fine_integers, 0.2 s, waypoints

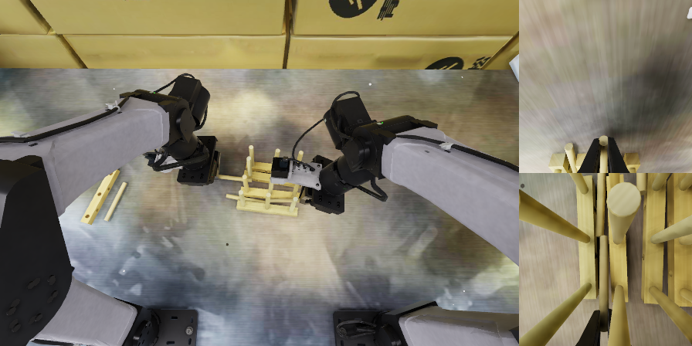R 249 -82 48, -4 39 -92, 98 -15 -11, 8. L 311 119 28, 2 -21 -98, 99 -10 4, 8. Camera 78 10 572, 40 1 -92, 1 -100 0
24898,-8220,4786,-21296,-17952,-3199,828,31080,11925,2774,22016,19804,-1928,829

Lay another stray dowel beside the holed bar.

23700,-11254,5969,-20632,-19439,-4521,0,30480,15794,4231,22183,18975,-1347,0
